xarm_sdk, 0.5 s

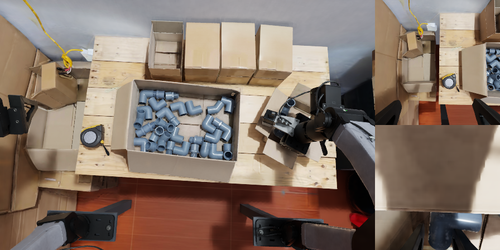R 282 -304 15, 2 14 -99, 90 -44 -4, 35. L 280 352 301, 50 0 -86, 0 -100 0, 92. Camera 154 -2 753, 21 0 -98, 3 -100 0
right.set_servo_cartesian([281.5, -304.2, 14.7, -177.6, -7.7, 63.8])
right.set_gripper_position(322)
left.set_servo_cartesian([279.7, 351.5, 301.4, -179.8, -30.2, -0.3])
left.set_gripper_position(850)

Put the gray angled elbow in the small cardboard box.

right.set_servo_cartesian([282.7, -304.6, 96.0, -180.6, -7.7, 56.2])
right.set_gripper_position(307)
left.set_servo_cartesian([279.6, 351.5, 301.5, -179.8, -30.2, -0.3])
